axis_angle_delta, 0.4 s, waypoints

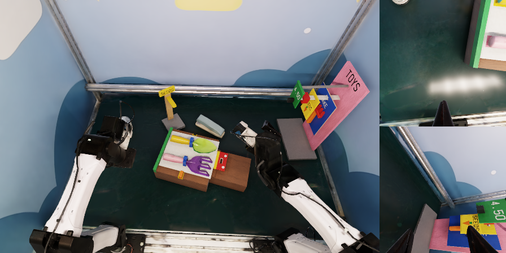R 368 -219 262, 94 -14 -32, 22 -46 86, 64. L 249 275 214, 29 -2 -96, -11 -99 -1, 0. Camera -100 17 963, 56 4 -83, 4 -100 -1

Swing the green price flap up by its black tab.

right position: 4.9 -8.6 3.3; rotation: -0.90 -0.36 -0.22 31.3; gripper: 6.5
left position: 0.2 -0.1 2.2; rotation: -0.20 -0.95 0.23 5.4
